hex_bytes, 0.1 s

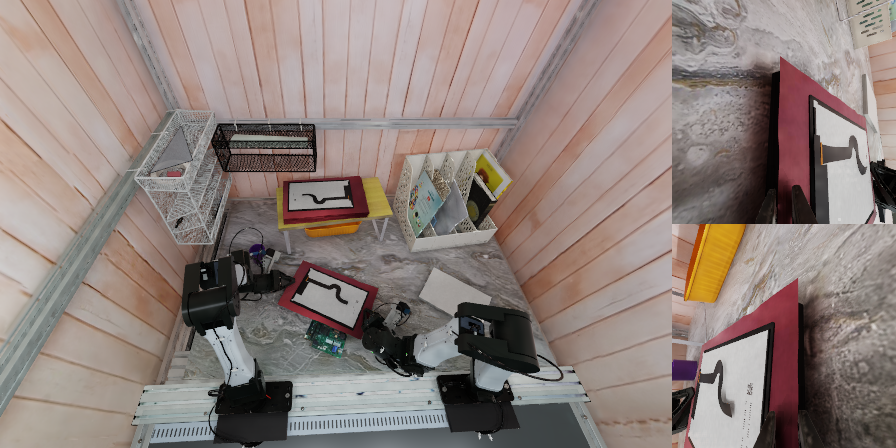R 118 865 326, -28 48 83, 59 77 -24, 14. L -140 867 438, 81 50 31, 57 -80 -20, 10. Camera 896, 1 78 63, 100 -2 0

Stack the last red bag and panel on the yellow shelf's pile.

89974680D84779E7D5DF485F87E78382B8587C2EBF
